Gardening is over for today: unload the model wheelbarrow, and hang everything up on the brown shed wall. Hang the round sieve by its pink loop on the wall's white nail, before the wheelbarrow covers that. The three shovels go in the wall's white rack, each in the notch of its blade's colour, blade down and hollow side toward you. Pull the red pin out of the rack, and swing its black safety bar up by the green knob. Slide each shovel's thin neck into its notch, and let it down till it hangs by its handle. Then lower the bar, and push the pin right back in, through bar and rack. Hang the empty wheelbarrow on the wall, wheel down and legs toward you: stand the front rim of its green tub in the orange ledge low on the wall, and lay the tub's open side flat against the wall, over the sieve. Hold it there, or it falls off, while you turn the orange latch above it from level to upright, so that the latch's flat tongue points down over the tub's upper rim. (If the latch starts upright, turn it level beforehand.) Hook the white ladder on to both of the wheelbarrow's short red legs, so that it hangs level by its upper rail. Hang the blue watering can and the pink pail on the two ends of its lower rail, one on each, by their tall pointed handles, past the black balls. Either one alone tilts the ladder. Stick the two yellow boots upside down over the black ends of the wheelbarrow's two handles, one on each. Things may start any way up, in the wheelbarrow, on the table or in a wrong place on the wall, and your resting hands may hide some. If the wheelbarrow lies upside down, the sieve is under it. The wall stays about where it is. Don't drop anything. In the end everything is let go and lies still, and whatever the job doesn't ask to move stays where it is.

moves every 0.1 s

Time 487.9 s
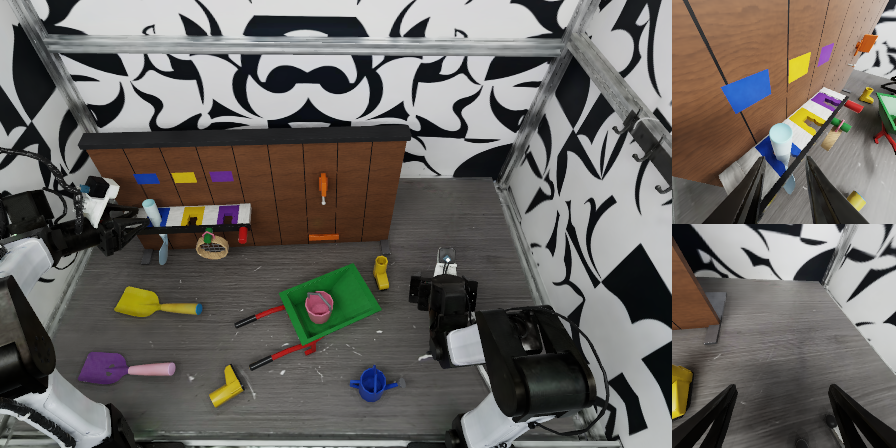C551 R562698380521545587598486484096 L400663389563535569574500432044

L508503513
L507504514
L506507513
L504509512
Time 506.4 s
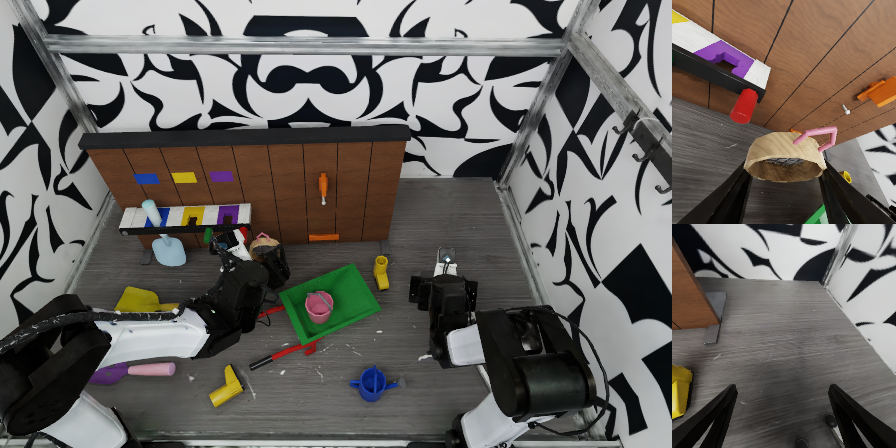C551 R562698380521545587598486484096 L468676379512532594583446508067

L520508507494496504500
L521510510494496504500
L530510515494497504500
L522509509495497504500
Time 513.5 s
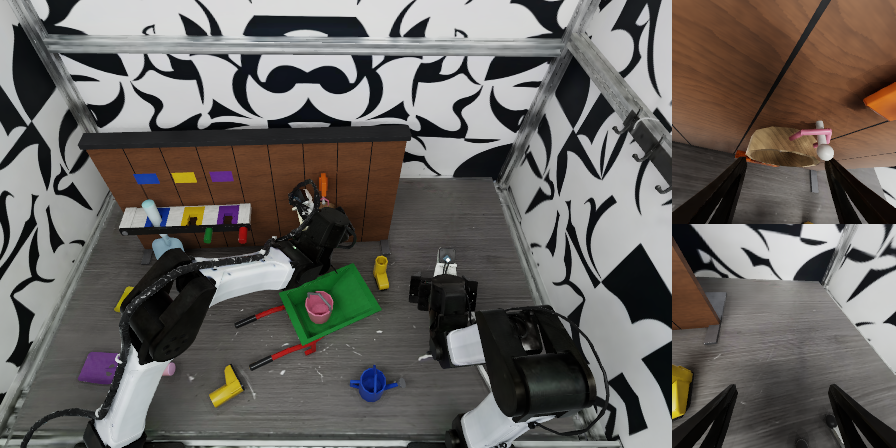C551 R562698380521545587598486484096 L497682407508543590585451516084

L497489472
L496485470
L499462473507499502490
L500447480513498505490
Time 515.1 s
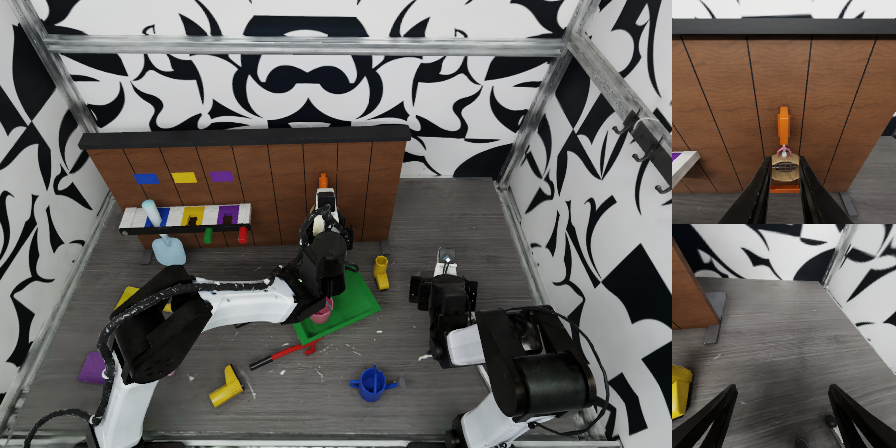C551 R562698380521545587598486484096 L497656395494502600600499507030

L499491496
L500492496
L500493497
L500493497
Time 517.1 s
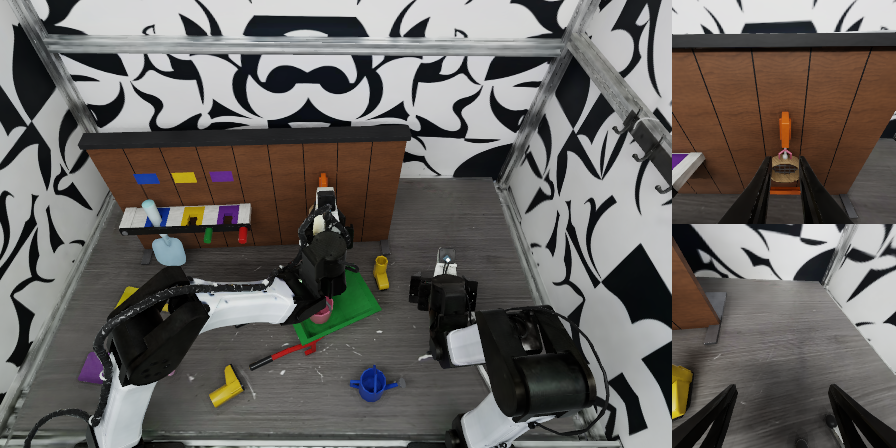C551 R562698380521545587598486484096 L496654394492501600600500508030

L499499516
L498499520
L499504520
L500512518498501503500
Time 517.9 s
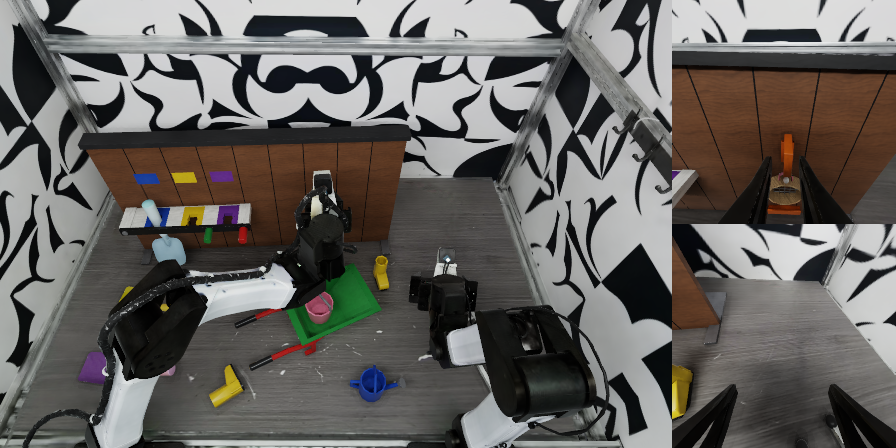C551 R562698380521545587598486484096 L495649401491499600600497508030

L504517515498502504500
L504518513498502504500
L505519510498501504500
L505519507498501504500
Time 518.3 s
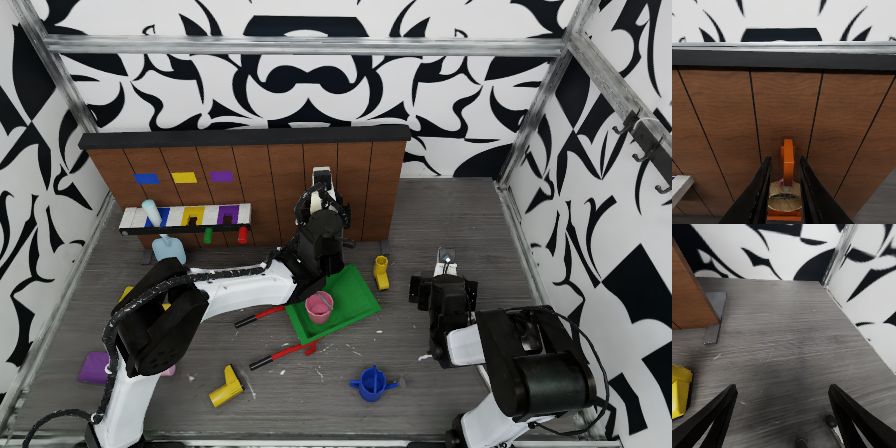C551 R562698380521545587598486484096 L495649403492499600600497508030

L505518506498501503500
L504517506498501503500
L504517506498501503500
L503515505498501503500
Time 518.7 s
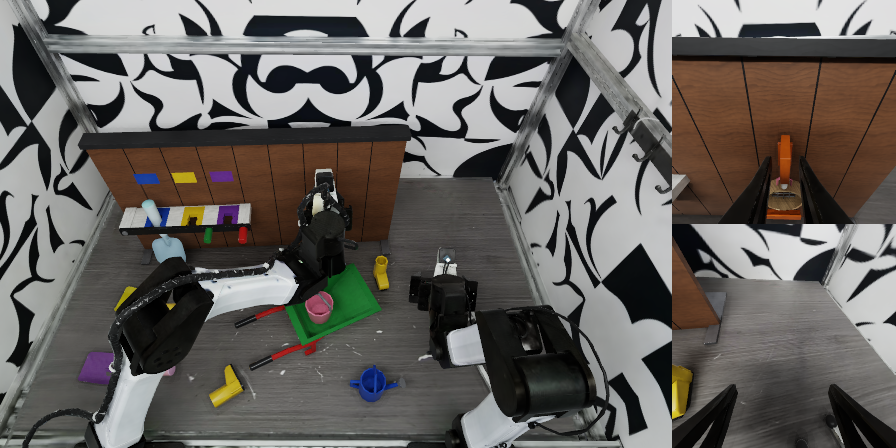C551 R562698380521545587598486484096 L496652404492500600600498508030

L501509503
L500502502
hold
L500499500500500500478
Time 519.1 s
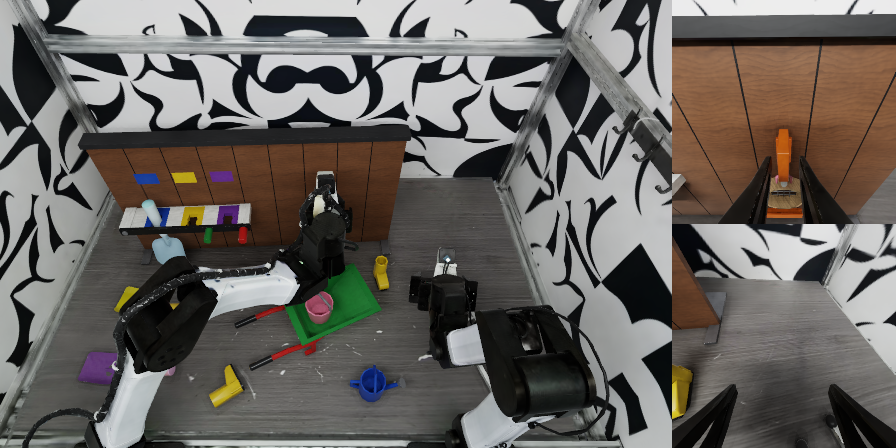C551 R562698380521545587598486484096 L496654405493501600600500507030

L500499500500500500478
L500499500500500500489
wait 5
L501499500501501493500
L501499500501501485500
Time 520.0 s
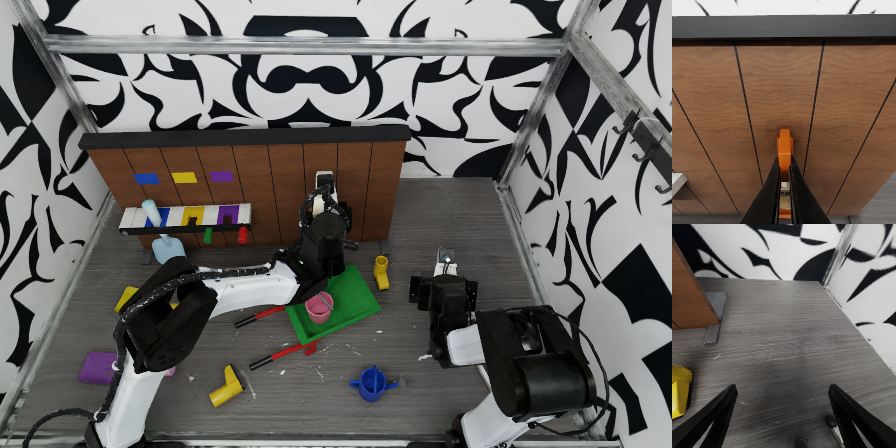C551 R562698380521545587598486484096 L496654405492501600600498508010

L501499500502501478500
L500499500502501474500
L500499499502501472500
L500499499502501471500
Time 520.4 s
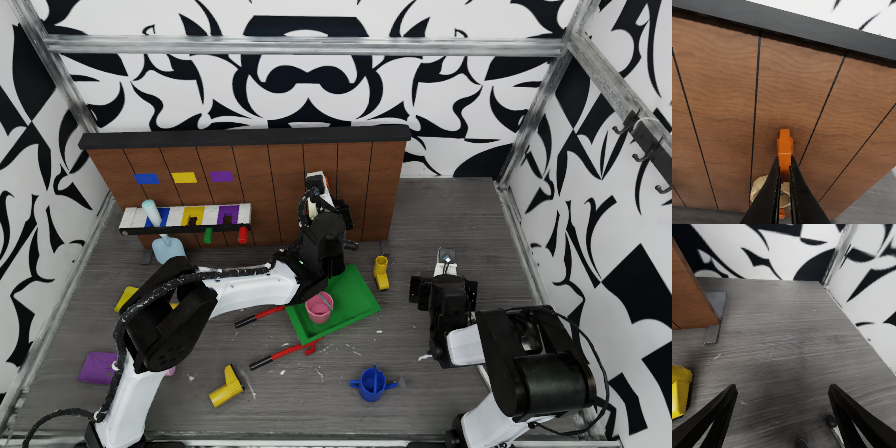C551 R562698380521545587598486484096 L496654405492501600597477508010

L500499500502501471500
L500499499502501471500
L499499499502501471500
L499499500502501471500
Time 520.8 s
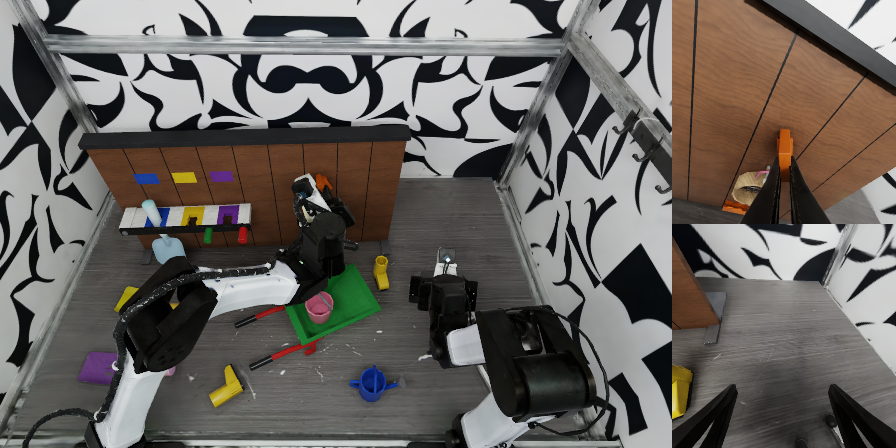C551 R562698380521545587598486484096 L496653405493501600589456507010

L499500499502501471500
L499500499502501471500
L499500499502501471500
L498500499502501471500
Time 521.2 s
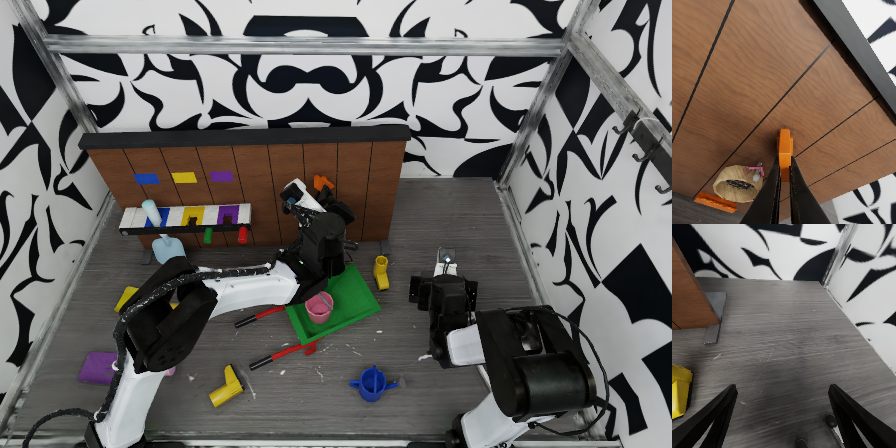C551 R562698380521545587598486484096 L495653405493501600573431506010

L498500499502501471500
L498501499502501471500
L498501499502501471500
L498501499502501470500
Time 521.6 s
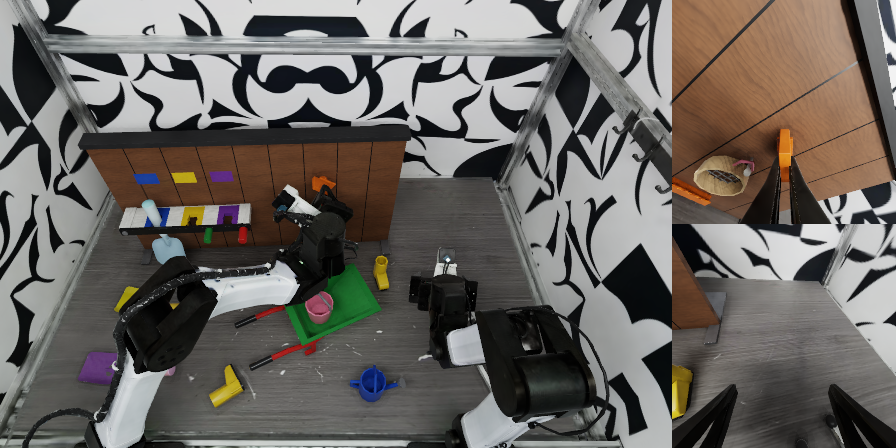C551 R562698380521545587598486484096 L495652405493501600552415504010

L498501499502501470500
L498501499502501471500
L498502499502501471500
L498502499502501471500
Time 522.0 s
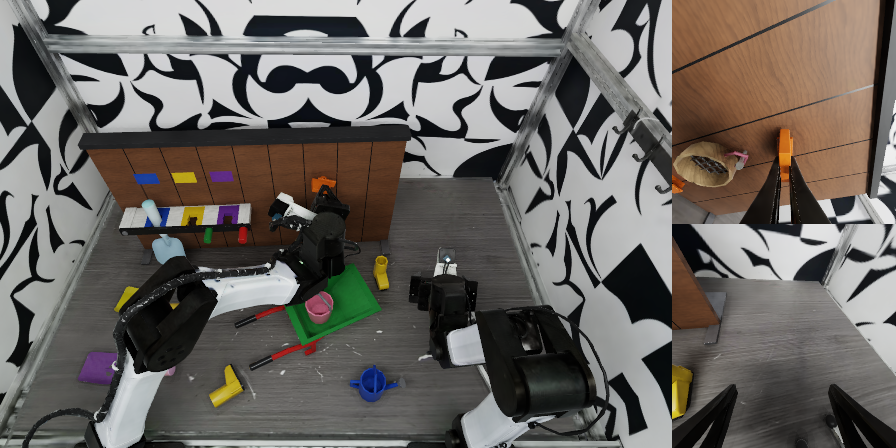C551 R562698380521545587598486484096 L494652405493501600528404503010

L498502499502501471500
L498502499502501471500
L498502499501501479500
L498503499501501486500
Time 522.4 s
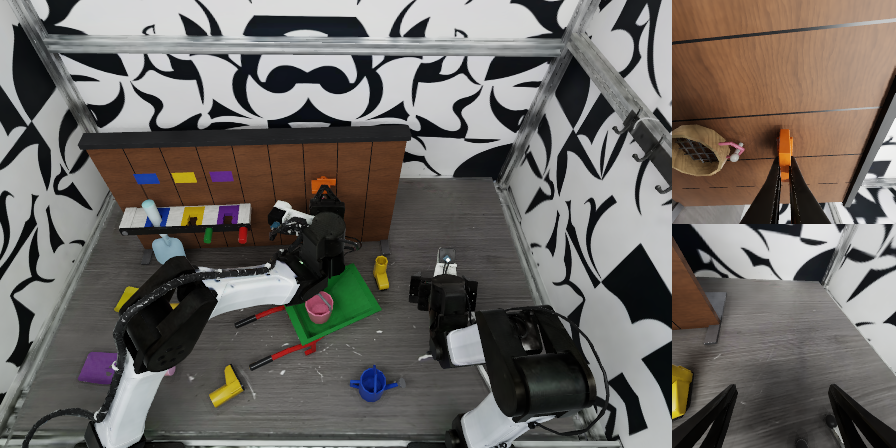C551 R562698380521545587598486484096 L494652405494501600506400501010

L498503499500500492500
L498502499500500495500
L498503499500500497500
L497503499
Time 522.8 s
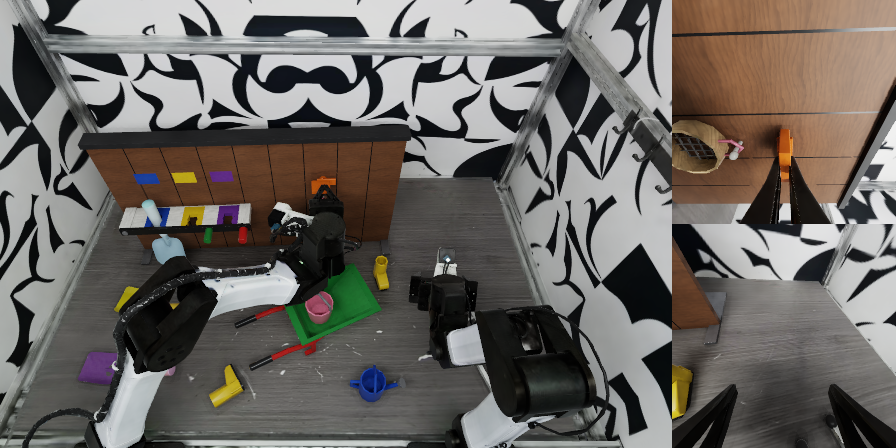C551 R562698380521545587598486484096 L494652405494501600501400501010

L497502499
L498502499
L498502499
L498503499
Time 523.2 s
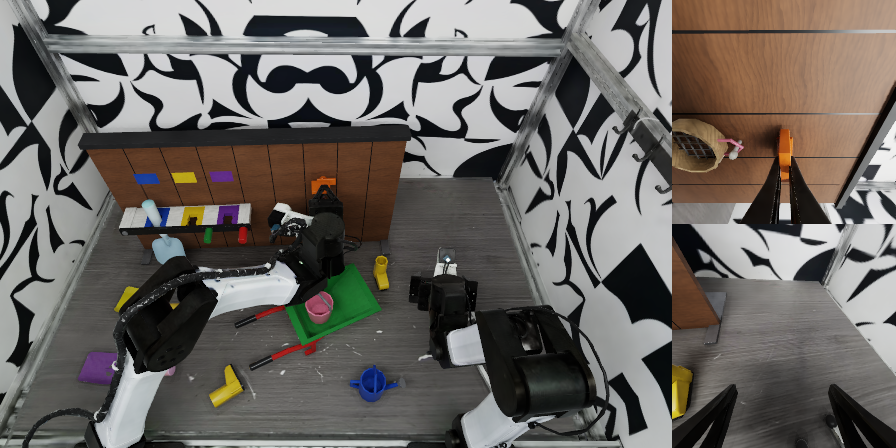C551 R562698380521545587598486484096 L494652405494500600499400500010

L498502499
L498503499
L498503499
L498503499
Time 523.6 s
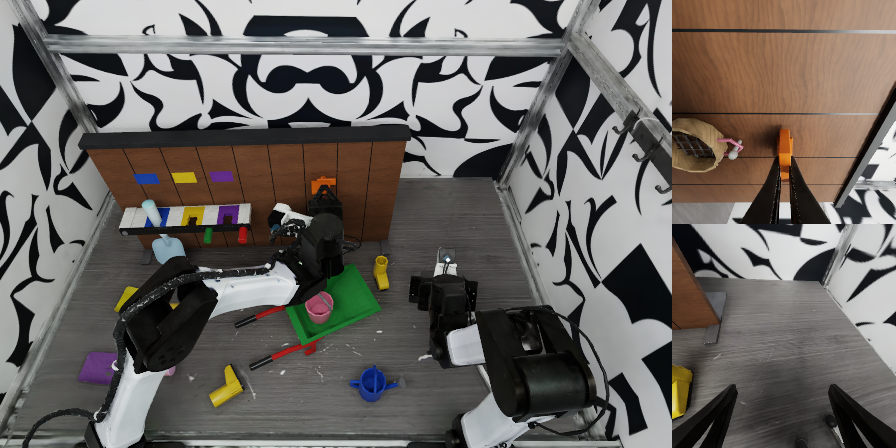C551 R562698380521545587598486484096 L494652405495500600499400500010

L498503500
L498503500
L498503499498499502511
L498503499498499502511
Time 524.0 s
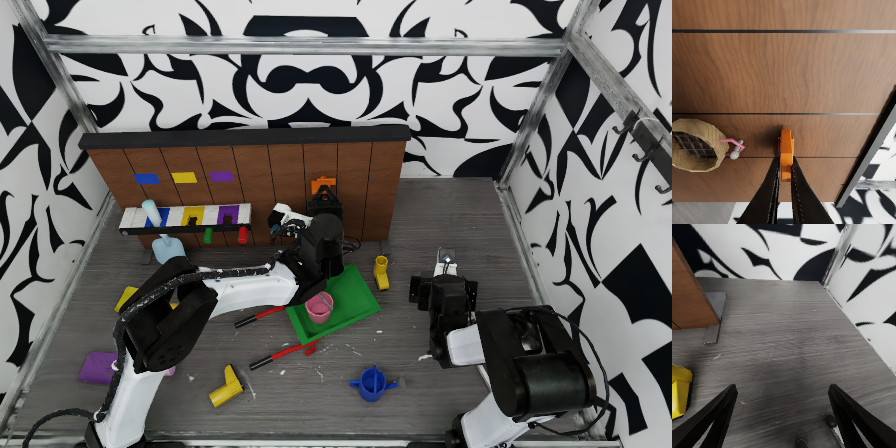C551 R562698380521545587598486484096 L494653405495500600499400500017

L498501500499499501508
L499498500
L499497500
L499497500
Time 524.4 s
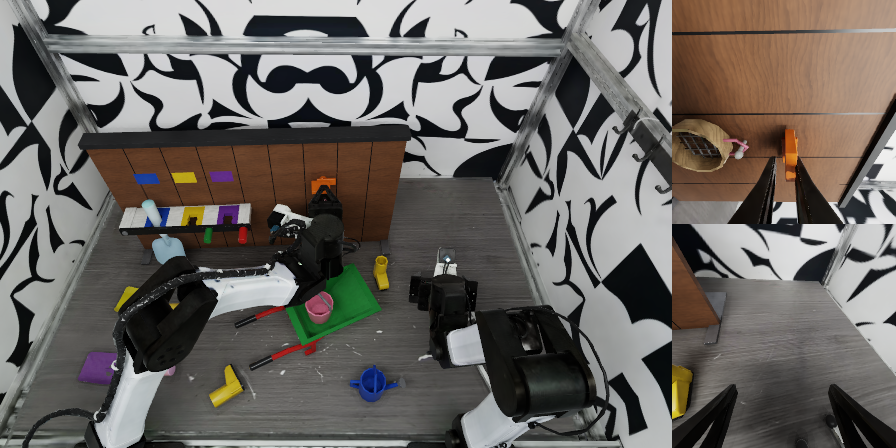C551 R562698380521545587598486484095 L494654404495501600500400501021

L499497500
L499497500
L500498485
L501498470
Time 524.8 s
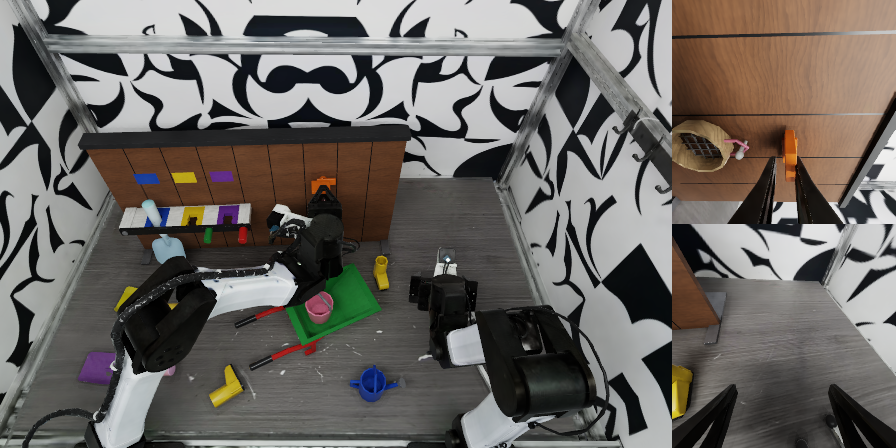C551 R562698380521545587598486484095 L493654403494502600501400502021

L501498471
L492498470500500503500
L483497471500501506500
L476492475501500506500
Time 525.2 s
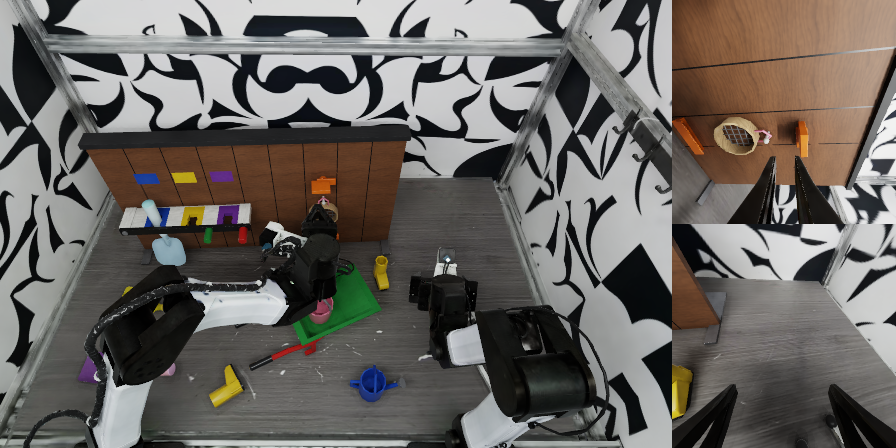C551 R562698380521545587598486484095 L489658393494506600509401507021

R489493507499499501490 L471482481503501507500
R478487514498497503490 L467480488503501509500
R468480521498497504494 L462485490502502512500
R475481517499498504500 L473486496503502509500
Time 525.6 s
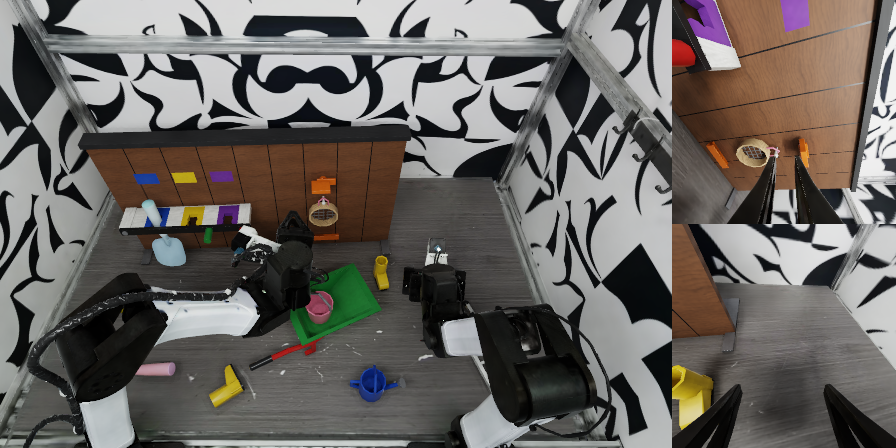C551 R554693385516546587599488489086 L476657389491507599521403509021

R475486511497499504494 L475487496503504509505
R473491505495500503494 L476488494502505510505
R464487507495499503500 L468490491501505513500
R472486506497500503500 L476486495502504509500
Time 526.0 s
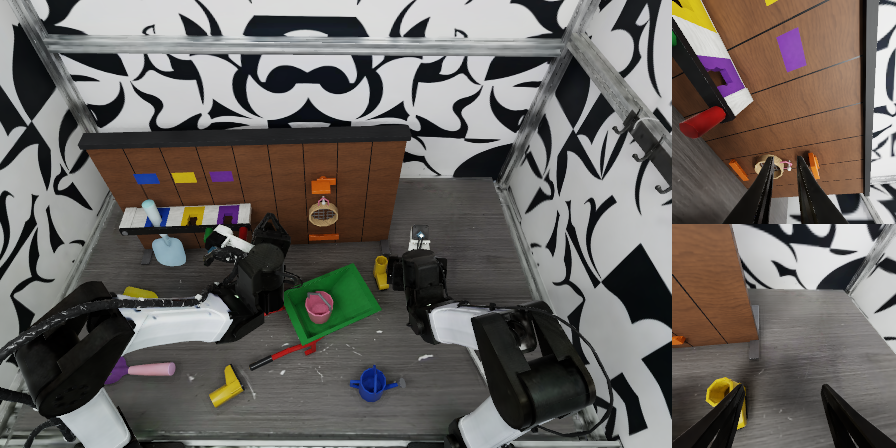C551 R544689389511549587599490493080 L464657386490509599532406512026

R474487503498501502495 L477487495502505510500
R473490500497502501495 L476492495501506513500
R464487500497500502500 L468497493499506516500
R473487502 L477493496500505512500
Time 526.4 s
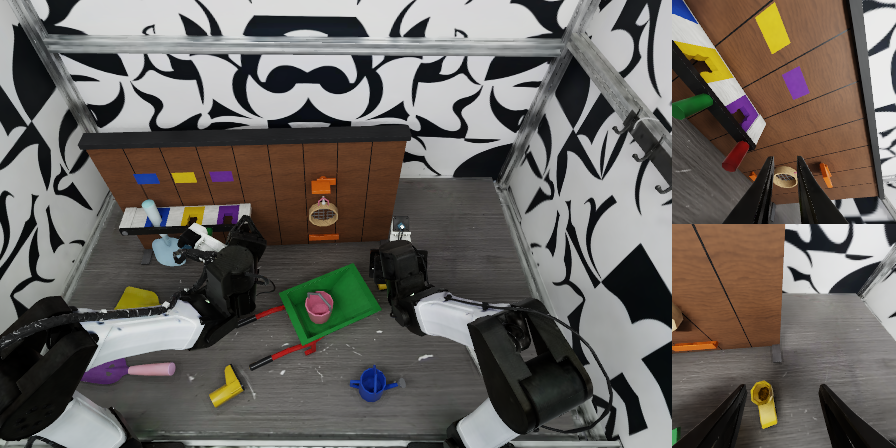C551 R532685390507550587600492496076 L452656384489510599544411514026

R474490500498502501495 L483491496501506511500
R472494497497502500495 L484493496501506512500
R462493497497501500500 L478497494499506514500
R473495498 L484495497500505510500
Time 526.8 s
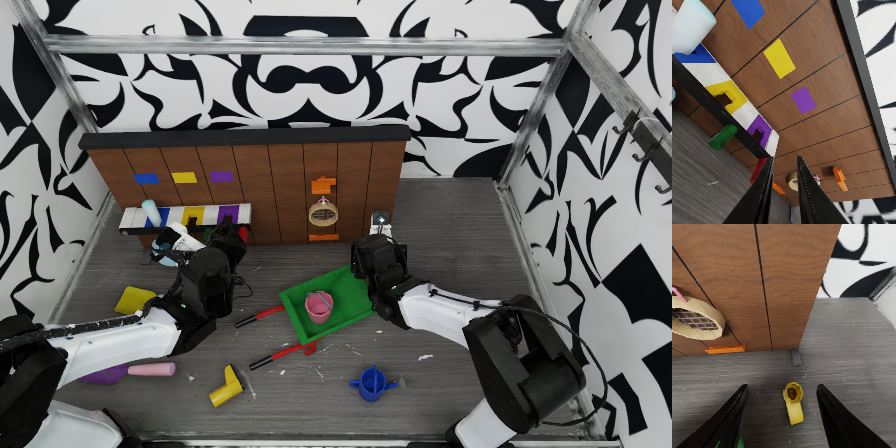C551 R521681390504550587600494499071 L443657383489512599554417516026

R475496497498502500500 L491493498501506511500
R473496495498502499500 L495495499501507513500
R463494494 L492499498500507517500
R471494496 L495496499501506513500
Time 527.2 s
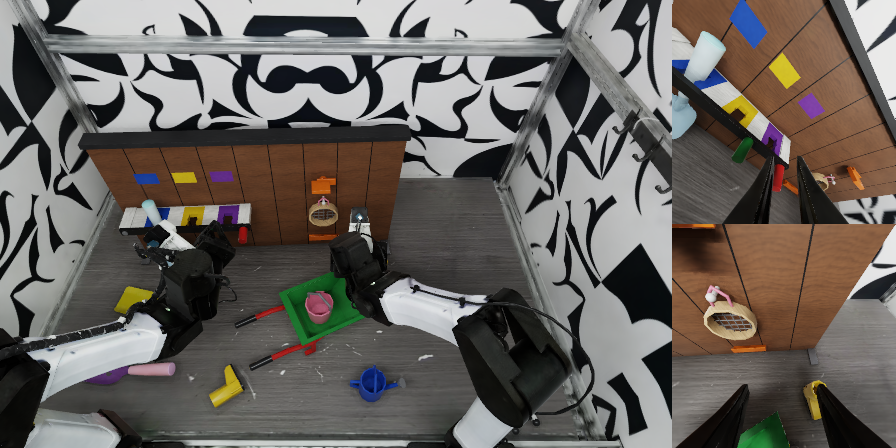C551 R509678388502550586600495501071 L438658382489513599564425517026

R474495496499502500493 L497493499502507513500
R474496494498502499493 L497493499502507514500
R466494493 L493495499501507516500
R471495493 L497493500502506513500
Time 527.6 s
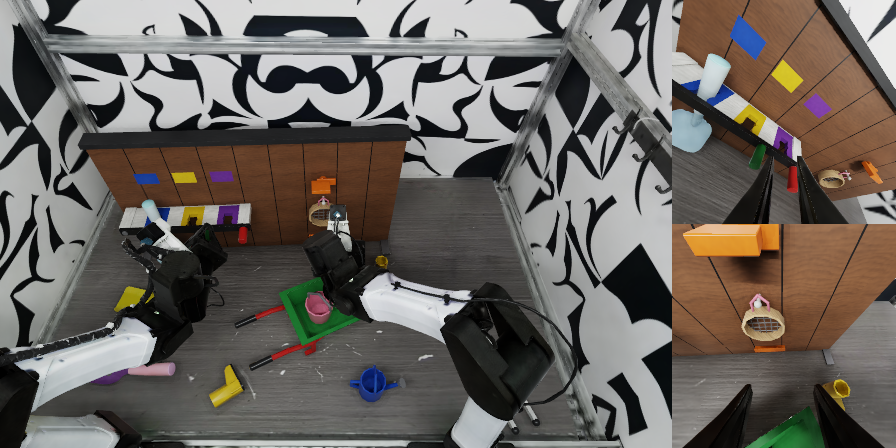C551 R498675387500550586600496503065 L434659381490514598574435517026

R473496493499502499500 L498493500502506514500
R474497492499502498500 L497494500502507515500
R466496491 L493495499502507517500
R473496493 L496493499502506513500
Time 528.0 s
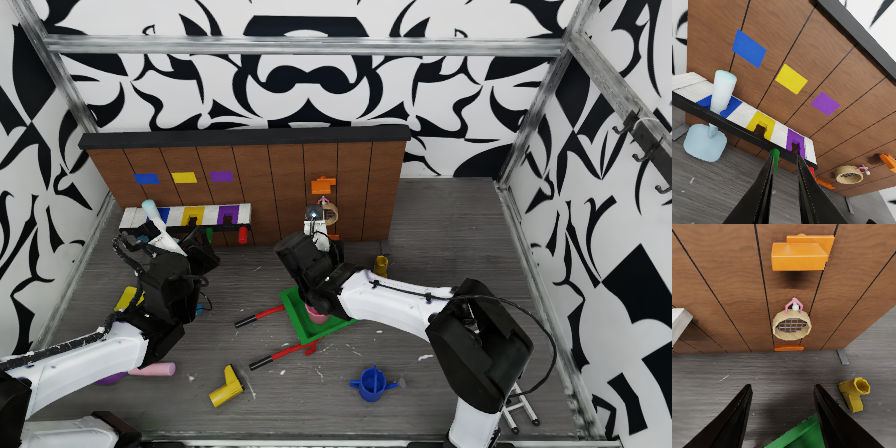C551 R487673385498550586600497505065 L430660380490515598583447516026

R474496492500502499493 L498492499503506513500
R474497492500502498493 L498493500502507514500
R465496490 L494495500502506517500
R472497491500501498500 L497493500503506513500
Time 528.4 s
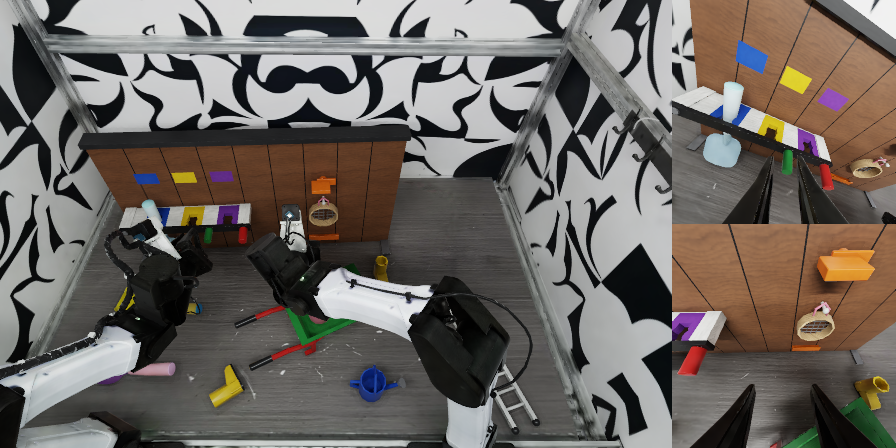C551 R476670382496550587600498506058 L427661379490516598590459516026

R474497490500501498500 L498492500503507514506
R475498490500502497500 L497492500503507515506
R466496490501502498500 L493491500502507516500
R473498490 L497491500503506513500
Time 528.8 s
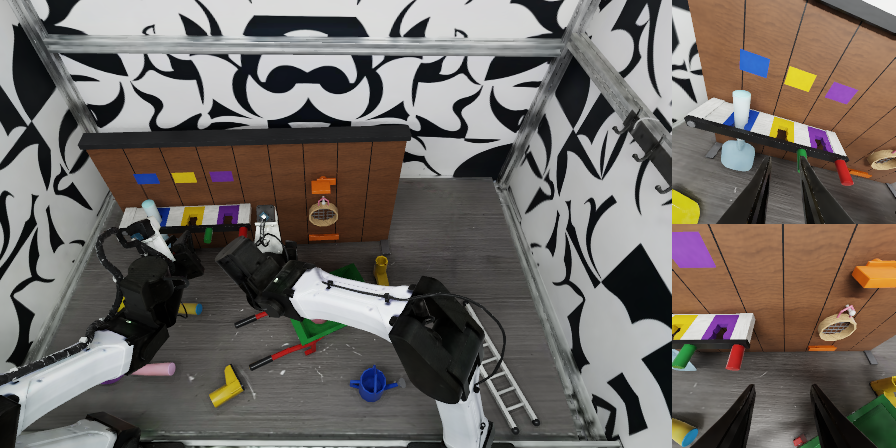C551 R464668380494549587600499508058 L423662379490517598595472514031

R475499489501501497492 L498492500503507514500
R475499490501502497492 L497493500502507515500
R466497489501501497500 L493494500502507517500
R473499490500501497500 L497491500503507513500
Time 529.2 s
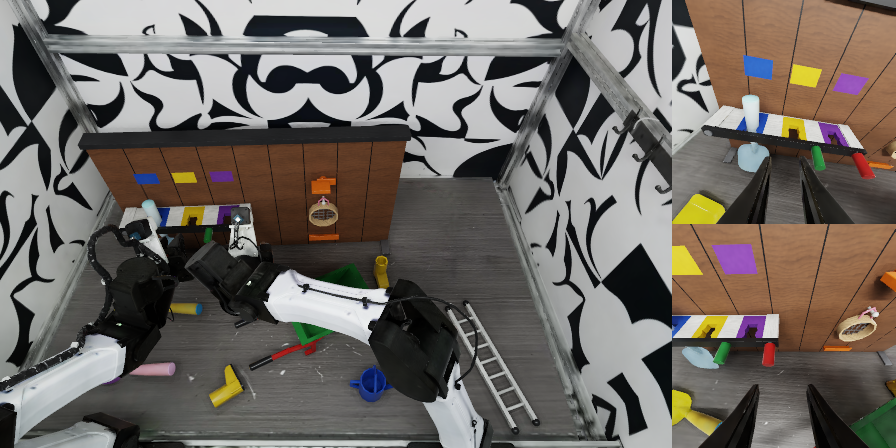C551 R453665377491547588600500510051 L418664378490518598598485513031

R483509505500501496500 L496492500503507516500
R491518522500503496500 L494493499502508520500
R494519524500503496500 L494492500503507517500
R498515518500502496500 L493492499503508520505
